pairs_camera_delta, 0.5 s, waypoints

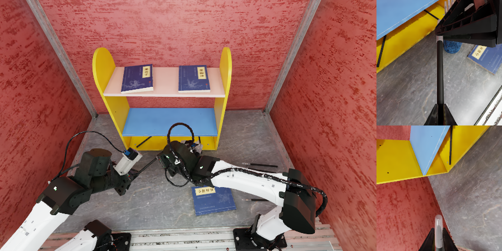R -110 121 712, -62 -10 78, 38 83 41, 10. L -193 178 658, 50 7 86, 73 51 -46, 7. Camera 855, 0 -66 -75

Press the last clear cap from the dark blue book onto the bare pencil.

R: position x=-4 y=+3 z=-3 rotation rx=-1.0 ry=-1.0 rz=-0.5 grip=-10 | L: position x=+1 y=-1 z=-1 rotation rx=+0.5 ry=+0.2 rz=-0.1 grip=-7
